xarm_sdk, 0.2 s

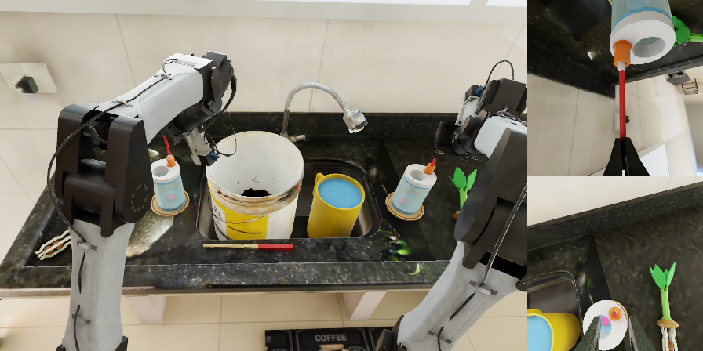R 442 -464 237, 72 -24 -65, -34 -94 -2, 27. L 480 185 239, 42 59 -69, -82 57 0, 5. Camera -120 6 702, 70 -6 -71, -4 -100 4
right.set_servo_cartesian([442.5, -463.5, 237.2, -178.1, -49.6, -21.1])
right.set_gripper_position(251)
left.set_servo_cartesian([480.4, 185.5, 239.3, -179.9, 46.4, -124.8])
left.set_gripper_position(46)

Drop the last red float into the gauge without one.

right.set_servo_cartesian([442.4, -463.7, 237.1, -178.1, -49.5, -21.1])
right.set_gripper_position(257)
left.set_servo_cartesian([484.4, 184.2, 236.4, -179.5, 46.6, -124.2])
left.set_gripper_position(0)
